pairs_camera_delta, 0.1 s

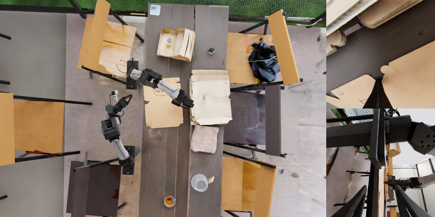R -236 -87 1968, 74 -66 14, 14 -5 -99, 61. L 111 -66 1976, 3 4 100, -47 88 -2, 0. Camera 1987, 0 -3 -100

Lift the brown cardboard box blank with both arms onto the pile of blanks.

R: grip=-1 | L: position x=-6 y=+1 z=+3 rotation rx=-0.5 ry=+0.3 rz=+0.5
